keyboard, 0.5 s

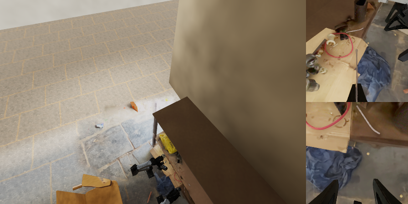R 277 2109 166, 38 87 31, 63 0 -78, 54. L 153 2025 414, 66 60 -45, -55 -2 -83, 5. Camera 2218, 0 80 60, 100 0 0

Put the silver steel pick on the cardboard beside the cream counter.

R> x1 L> d35 f96 w37 i1 e2 j1 x5
